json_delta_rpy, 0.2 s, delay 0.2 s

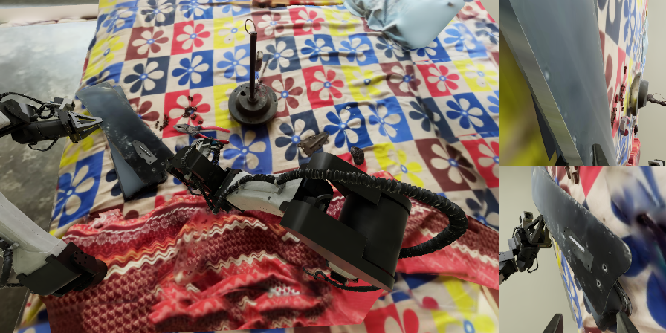R 276 130 75, 48 74 -48, -26 -40 -88, 40. L 463 429 27, 51 -75 -42, 12 -42 90, 15. Camera 60 -72 577, 37 -3 -93, -4 -100 2

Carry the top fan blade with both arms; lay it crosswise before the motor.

{"right": {"position": {"x": 7.0, "y": 2.8, "z": -21.5}, "rotation": {"roll": 0.7, "pitch": -0.8, "yaw": -0.8}, "grip": 0.43}, "left": {"position": {"x": 0.0, "y": 0.8, "z": -1.4}}}
